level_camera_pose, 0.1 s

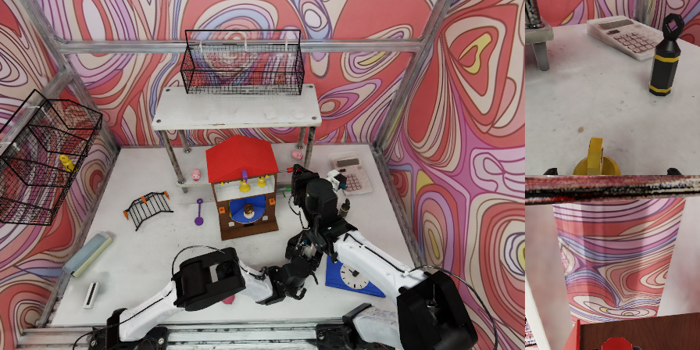R 97 611 513, -20 14 97, 4 99 -13, 14. L 154 827 404, 46 15 88, 89 -3 -46, 57. Camera 873, 0 78 63, 100 1 0
R524653378480514597504599487014 L539707351546515588589497454057

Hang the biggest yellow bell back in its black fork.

R525653379481514597504599487011 L539709354546517587589499454057
